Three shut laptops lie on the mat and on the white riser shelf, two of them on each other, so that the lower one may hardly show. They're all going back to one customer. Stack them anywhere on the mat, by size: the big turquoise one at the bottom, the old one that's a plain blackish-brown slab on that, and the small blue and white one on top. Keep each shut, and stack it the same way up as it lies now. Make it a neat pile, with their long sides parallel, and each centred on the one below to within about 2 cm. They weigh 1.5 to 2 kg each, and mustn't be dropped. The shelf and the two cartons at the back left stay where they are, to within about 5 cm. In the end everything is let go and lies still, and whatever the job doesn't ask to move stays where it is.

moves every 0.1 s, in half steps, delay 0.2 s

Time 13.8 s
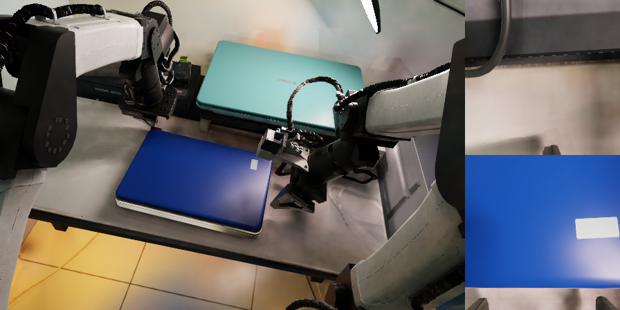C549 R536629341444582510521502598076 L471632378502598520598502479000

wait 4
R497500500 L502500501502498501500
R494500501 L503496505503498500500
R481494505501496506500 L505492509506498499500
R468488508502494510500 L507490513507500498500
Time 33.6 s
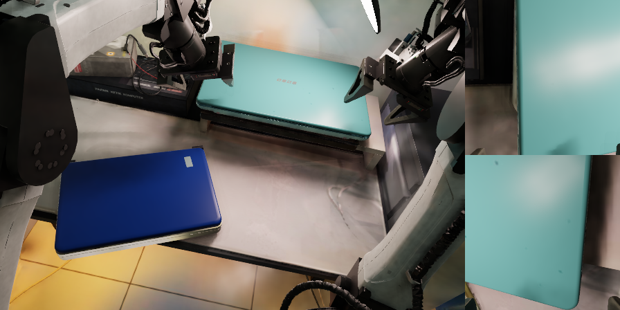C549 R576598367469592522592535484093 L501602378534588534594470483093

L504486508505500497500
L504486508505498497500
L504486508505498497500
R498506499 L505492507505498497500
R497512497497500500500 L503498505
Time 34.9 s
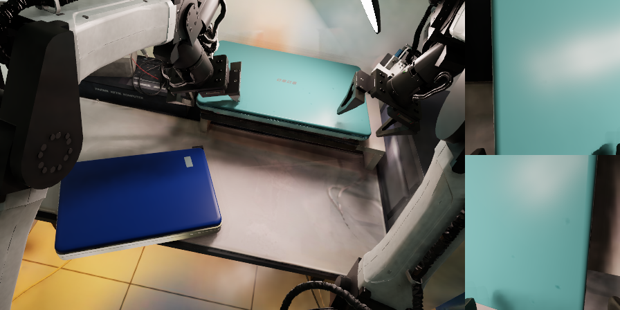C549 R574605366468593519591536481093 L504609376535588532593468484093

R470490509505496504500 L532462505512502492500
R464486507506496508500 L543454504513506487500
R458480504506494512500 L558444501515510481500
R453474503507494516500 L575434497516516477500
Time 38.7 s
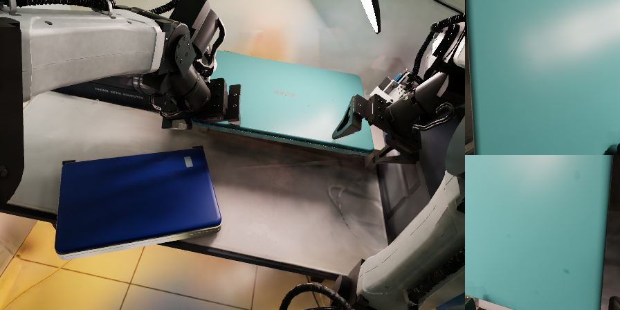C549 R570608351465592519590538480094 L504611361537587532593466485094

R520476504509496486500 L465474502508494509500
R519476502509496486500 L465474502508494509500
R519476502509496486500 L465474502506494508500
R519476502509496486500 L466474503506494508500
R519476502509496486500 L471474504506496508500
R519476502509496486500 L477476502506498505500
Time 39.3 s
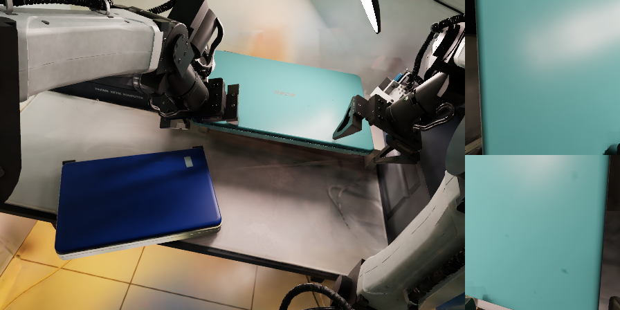C549 R570608351466592519590538480094 L502610361536587533593467486094

R517476504510496488500 L480476502506498505500
R513478506508498491500 L482476500506498505500
R507486503505498494500 L482476500506498505500
R503494503 L482476500506498505500
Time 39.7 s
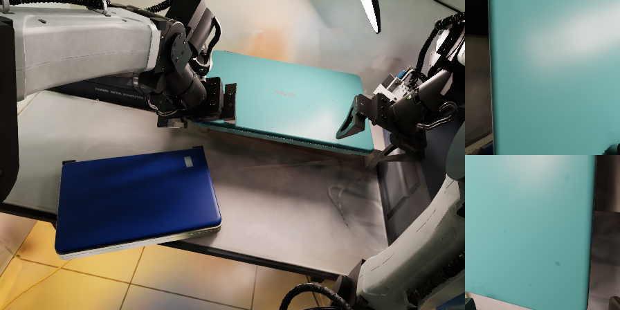C549 R572606351470593521592534482094 L502610361535588533593467486094

R502496501 L480476502506498505500
R502496501 L482476500506498505500
R500494503 L484478500505498504500
R500494503 L487480500
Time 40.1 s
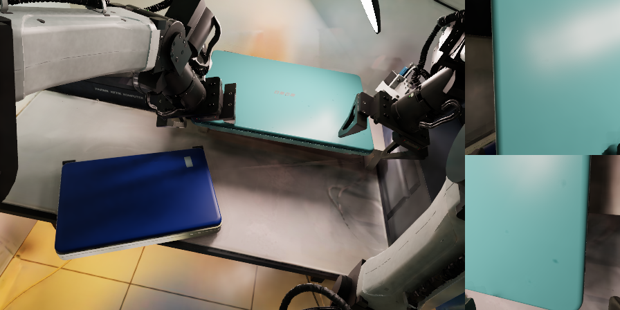C549 R573605351470593521593533482094 L501610362534588534594469486094

R500496503 L487482500
R500494503 L489480501
R500494503 L490480502
R500494503 L490480502
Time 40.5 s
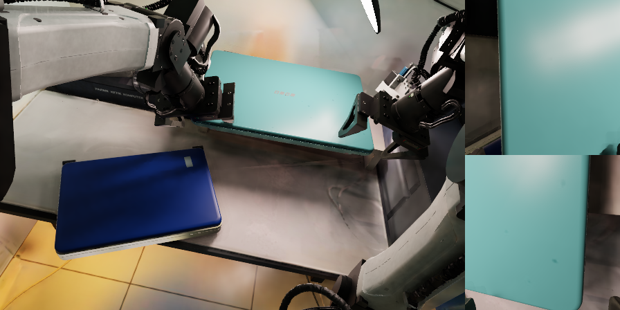C549 R573606351471593521593533482094 L500610361534588534594469486094

R500494503 L492480501
R500494503 L490480502
R500496503 L490480502
L490480502
L492480501
L492480501
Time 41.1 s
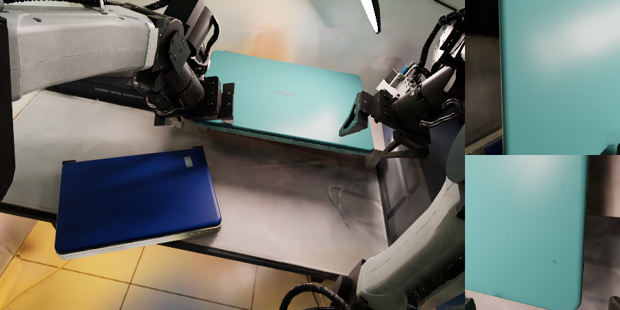C549 R573605351471593522593533483094 L500610361534588533594469486094

R496498505 L495476506506500499500
R496498512500498503500 L497472510507500498500
R495500525 L502468520507498498500
R496504533498496506500 L507464529510498498500
R488512534494496508500 L513458534510498498500
R479522529490494510500 L519462536510498498500
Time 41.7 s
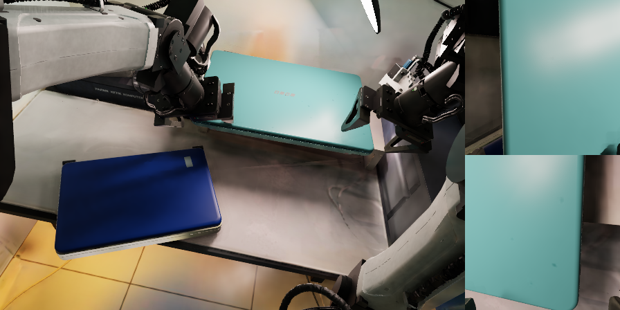C549 R574602355473593526593532484094 L500609362534588534594469486094

R472524516490496510500 L520480526
R469522506490498510500 L520500516
R466518501490500512500 L525510510497500500500
R463516501491500514500 L536508506498502496500
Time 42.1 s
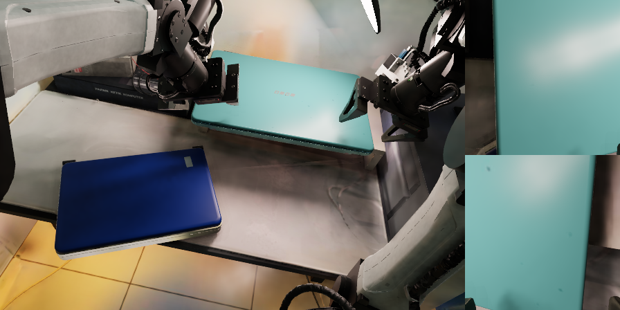C549 R573602359472593525594532487094 L502602366535585539594468484094

R453512501492500519500 L554494503500508490500
R446506500493498525500 L567480503504512483500
R443504495492498529500 L568476502504514480500
R443504487490500531500 L579472495503518477500
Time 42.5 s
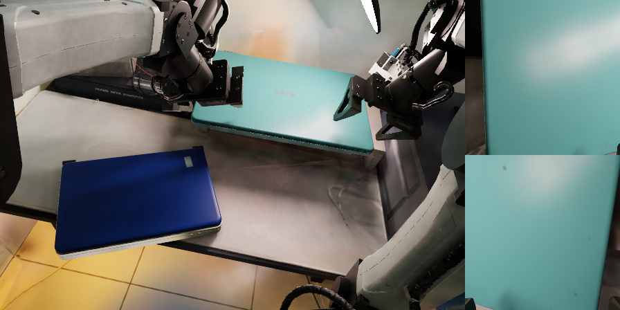C549 R569602359469592524594534490094 L504603365535585538594469484094

R445506476486500530500 L578478483501518477500
R441506465482500532500 L576484474496518479500
R440508454480500530500 L573486464494518479500
R440508444479500532500 L571490454494518479500
R439510432479502532500 L568490445494518479500
R438510424478502531500 L566492435492518481500
R438510421479502529500 L562490430491518480500
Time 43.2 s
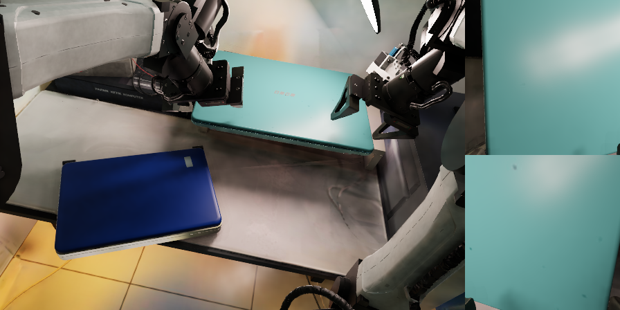C549 R569602358469592525593534490094 L504604364535585539594469484094

R439510422478502531500 L561486428491518480500
R447514426477502528500 L559486424488518480500
R458518437481502523500 L558488423487516481500
R468518454485502519500 L555488436490516481500
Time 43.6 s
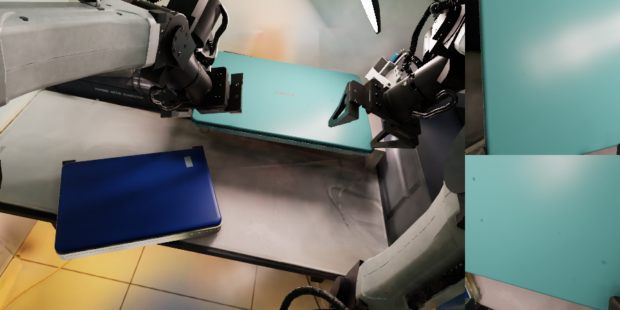C549 R565601351465591522592538489094 L504604360535585540594469483094

R473516463486502517500 L553486448490514481500
R489516478491502511500 L537484468494510485500
R504516485493504505500 L514490486498504490500
R522520492496504499500 L479496504498494499500
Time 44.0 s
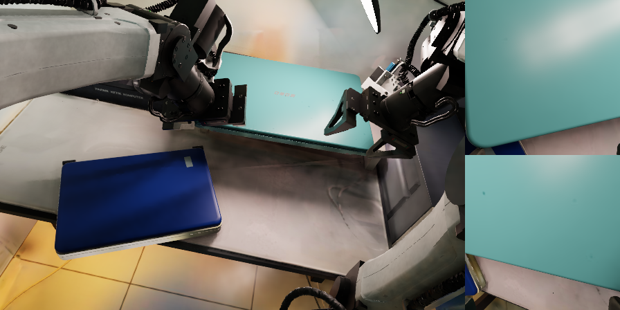C549 R563602347463591519591540488094 L507605354539585535592466481094

R535522498498504493500 L459498513502490504500
R542516498500504490500 L447488514502486507500
R545508498500504487500 L440484510502486510500
R536486488499502492500 L451458496504490508500
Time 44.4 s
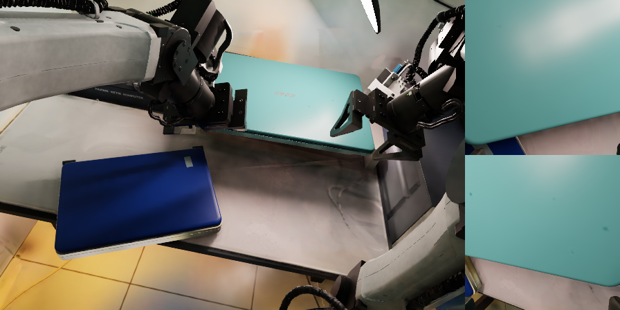C549 R568602347466592521592537486094 L504607354537587534593467484094

R525462479499500494500 L464436481506494505500
R515456476 L475430477505498504500
R501460467 L481434479
R494480469492498504500 L486454489
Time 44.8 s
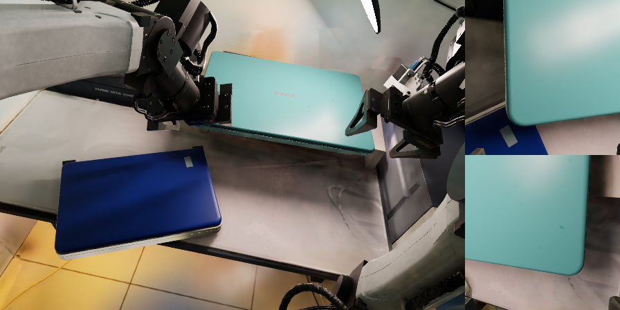C549 R574597347471593525593533486094 L498602353533587536594469487094

R492496475491498505500 L491464498
R494504482492500504500 L496466505506498499500
R494506485492500504500 L498464509508498499500
R496506489495500503500 L498462512510498498500
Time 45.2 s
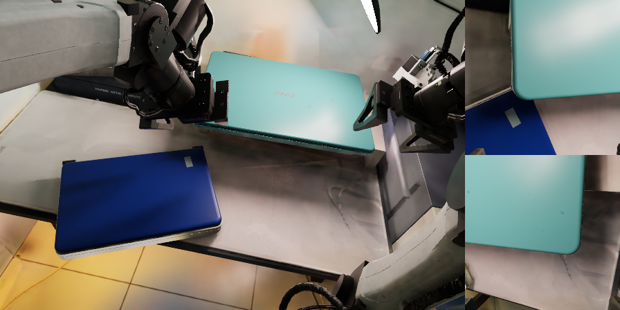C549 R574594344471593524594533487094 L497601350532589533595471488094

R496504489495500503500 L498462512510498498500
R496504489495502503500 L498462512510498498500
R496504489495502503500 L498462512510500498500
R496504489495502503500 L500462513510498498500
R496504489495502503500 L500464510510500498500
R496504489495502503500 L500470510508500499500
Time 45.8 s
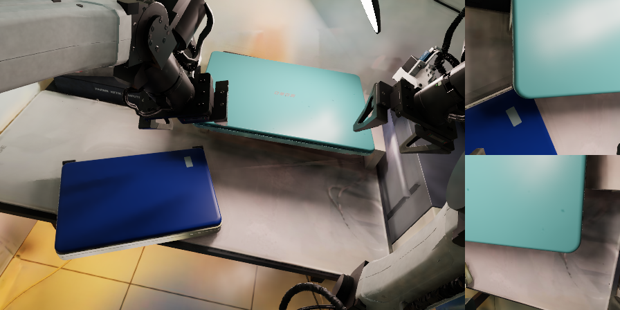C549 R574594344471593524594532487094 L497600350532589534595471488094

R496504489495502503500 L498472509507500498500
R496504489495502503500 L498474509507500498500
R496504492 L498474509507500498500
R497504495 L498474509507500498500
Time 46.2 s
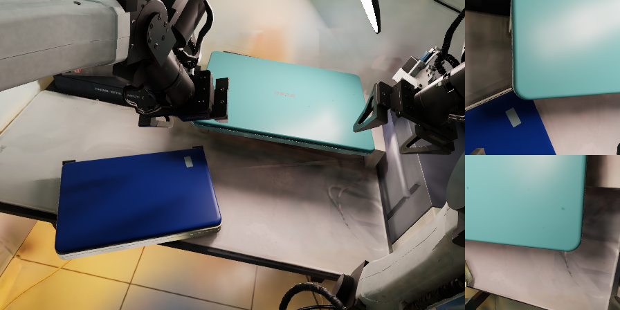C549 R573594344471593523593533486094 L497600350532588534595471488094

R498504496 L498474509507500498500
R498504496 L499474507507500498500
R497504497 L499476507507500498500
R497504497 L501482506
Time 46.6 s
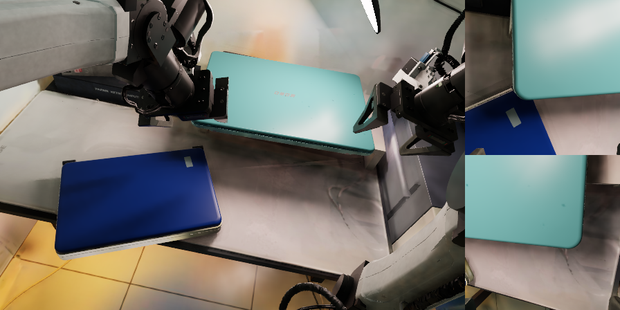C549 R573594343471593522593533486094 L496598351532588535595470488094

R497504497 L501490506
R497504497 L501492506
R498504499 L501492506
R498504499 L501494506
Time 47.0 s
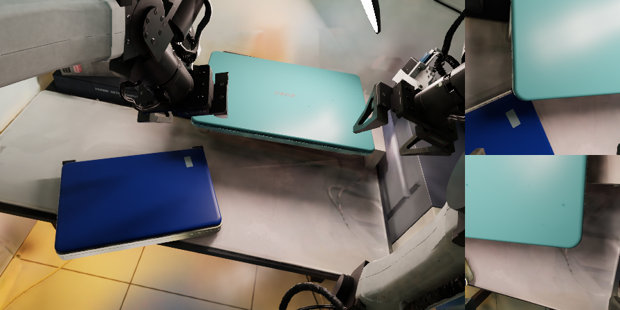C549 R573594343471593522593533486094 L496597351533587536595470487094

R498504499 L502494504
R498504499 L502494504
R491506498498496499468 L484500500498500499485
R487506500498490493468 L470506496493500497485
R482510500500482487483 L445514486487498494492
R476512501500476482500 L429524473481500492500
R477512502502474478500 L430532459476502491500
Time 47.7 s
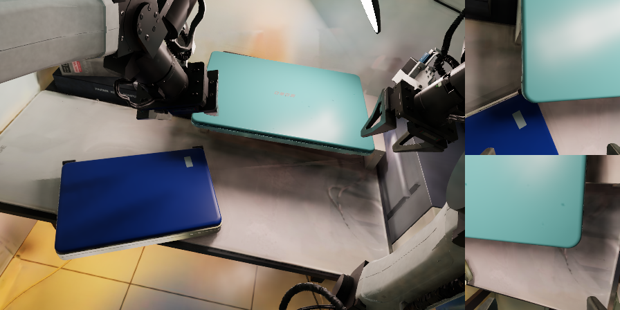C549 R573594343472594521594531488063 L491597352531588537595470490079

R484512507505472475500 L435540447472504487500
R487512510506472474500 L440542441471506484500
R487512513509470474500 L442540435472506480500
R489512517510470472500 L443536430475504477500
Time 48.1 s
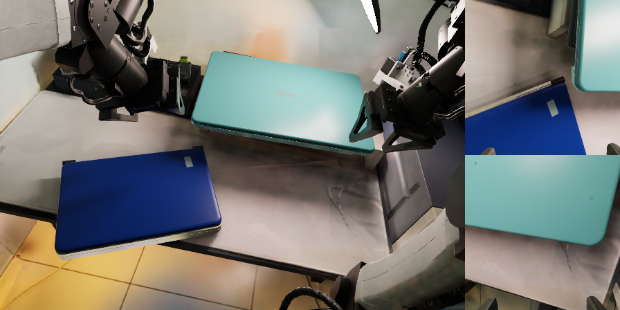C549 R568595342478596516597523499063 L477599349532589531594467497079

R492510519511470470500 L448532427475502474500
R494510521511472470500 L451530427476502473500
R499508520510478478500 L474524440481504476500
R499508520510478478500 L479526434481502472500
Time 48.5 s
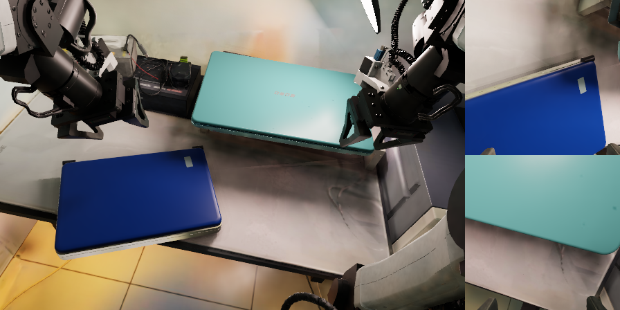C549 R565596342487598516598511513063 L464602342538589525592460504079

R496506520512476476500 L480526427482500468500
R490506522513472472500 L467526417481496464500
R494504521510478478500 L479520437486498470500
R495504522513478474500 L490518433489496466500
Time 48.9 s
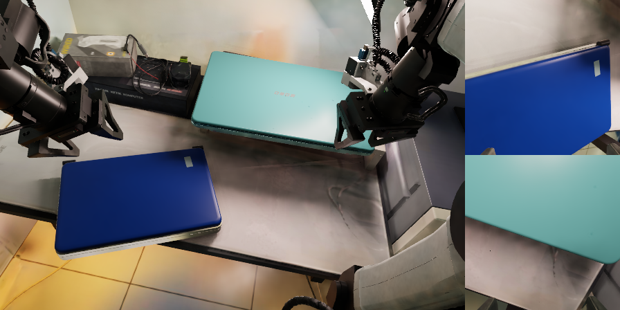C549 R562597343494598518597501526063 L453606333545586523587452512079

R494504523514476473500 L494518425492494460500
R490504525514474473500 L492518421490492458500
R487500528518470468500 L488516420494486454500
R485500531521468465500 L497516418499484448500
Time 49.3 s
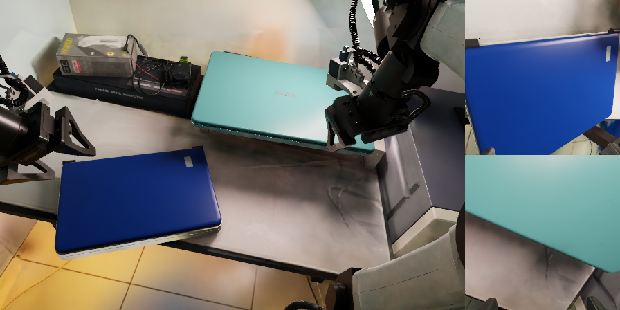C549 R560598344501598520593492535063 L448608326552582524580444519079

R479498532524464461500 L504516413503478443500
R478496534526464459500 L509510419508476442500
R478492536528466459500 L519502433514476445500
R477490538531466458500 L521498442520474447500
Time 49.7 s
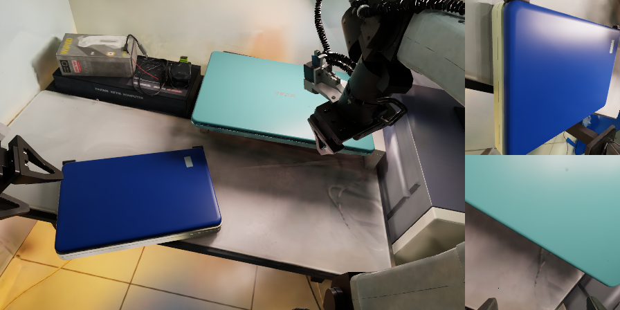C549 R555598345513595529582473551063 L441612313562570535563428529079

R474488538533466460500 L525506456522478448500
R473484537536466459500 L527516467522482451500
R468482536539468462500 L528534481522492454500
R465480533542470462500 L525550492523496456500
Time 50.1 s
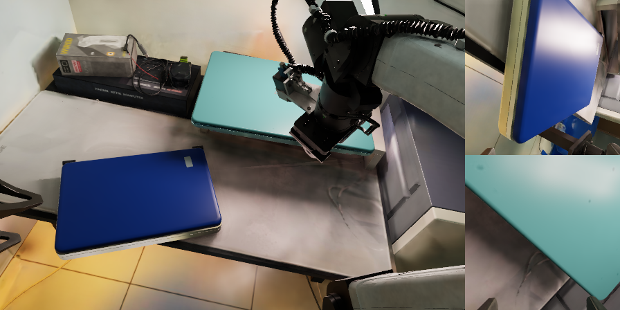C549 R549599346522588542564455562063 L441616306567555549547417530079

R462478531543472463500 L520560498524498461500
R459474528545472464500 L514560501528498466500
R457472524548474467500 L513546503526496472500
R455470520551474469500 L513532503522496476500
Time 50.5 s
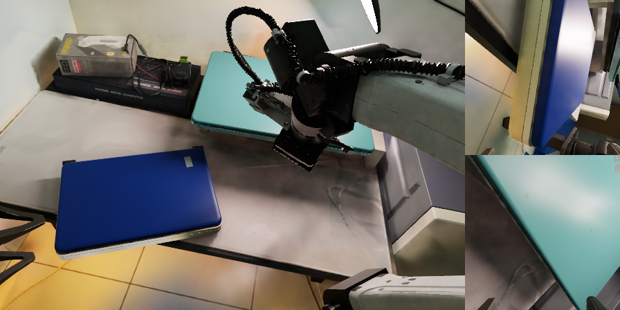C549 R543599347526579556545439565063 L442625305575543551535410525079

R453468513553476473500 L512508504518494484500
R451464509554478475500 L510496503513494484500
R452464505556480479500 L510490503508492484500
R456468500558484480500 L512490502502492481500
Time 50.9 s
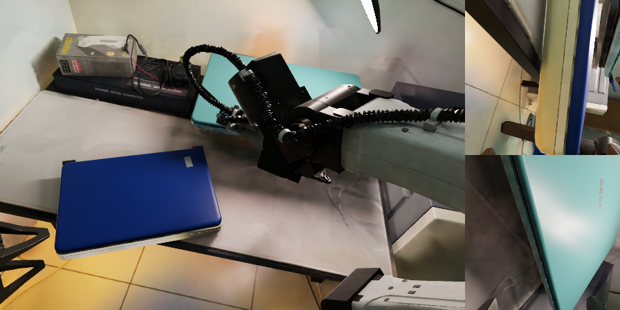C549 R536598345525563573523423559063 L443630305577537553533407517079

R471486507554490485500 L513490503499492479500
R480500518550496492500 L514490501499492479500
R490492522540502499500 L514490501499492479500
R489490527536504503500 L514490501499492479500
